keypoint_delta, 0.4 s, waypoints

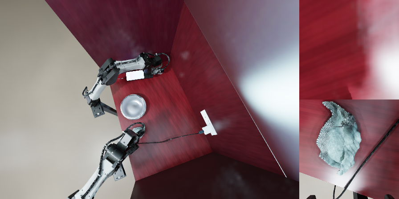R -111 880 -66, 20 97 15, 64 -1 -77, 66. L -13 1012 426, 4 100 7, 7 7 -100, 0. Camera 1025, 0 98 22, 100 0 0

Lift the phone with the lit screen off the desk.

R500500500497500504503499497 L487498482485499485489501485
